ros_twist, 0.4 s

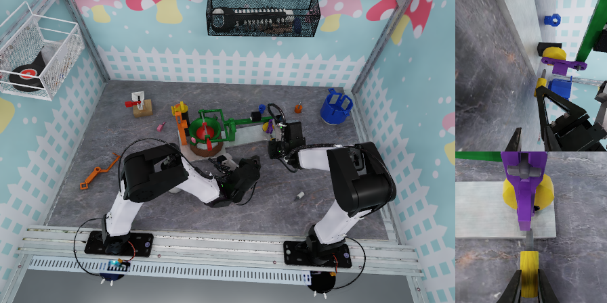R 383 -192 41, 68 19 -71, 26 -96 0, 15. L 292 -114 60, 86 -39 -33, 30 -13 94, 20. Camera -198 -32 845, 56 2 -83, 5 -100 1

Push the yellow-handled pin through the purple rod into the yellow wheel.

right_twist: {linear: {x: 0.018, y: 0.010, z: -0.001}, angular: {x: 0.03, y: 0.01, z: 0.02}}
right_gripper: {position: 0.000}
left_twist: {linear: {x: -0.001, y: -0.001, z: 0.000}, angular: {x: 0.00, y: 0.01, z: -0.01}}
left_gripper: {position: 0.020}
